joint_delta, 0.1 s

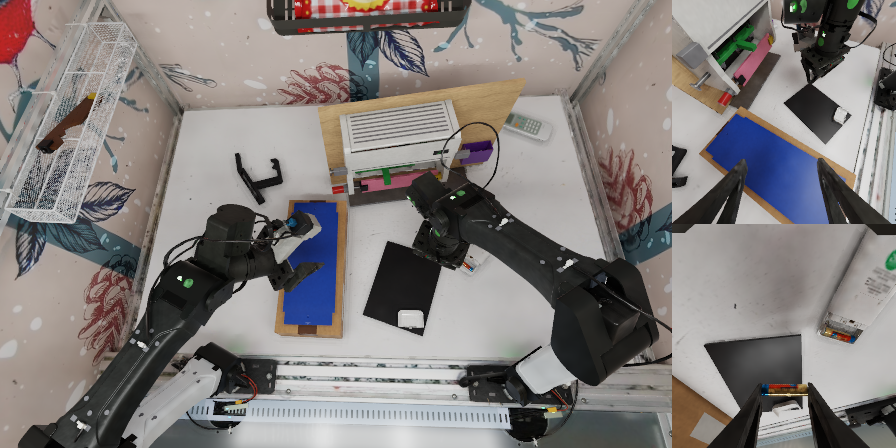R joints 32 99 71 -63 -1 58, 253 -143 70, -2 0 -100, -43 -90 1, 44. L joints -25 56 48 -37 26 23, 224 116 199, 39 -66 -64, -86 -50 0, 71. Camera 0 5 853, 39 8 -92, 3 -100 -8

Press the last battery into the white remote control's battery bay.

R437453468486494524496 L500500500500500500501
